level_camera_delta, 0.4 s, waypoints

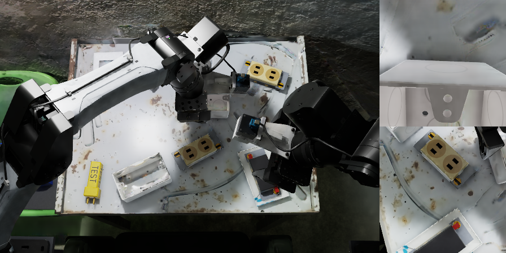R 108 698 181, -51 84 17, 29 -1 96, 80. L 1 829 329, 26 97 -1, -3 0 -100, 81. Camera 1504, -3 95 31, 100 3 0

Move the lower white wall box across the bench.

R500500500500500500501 L501498502500500500492
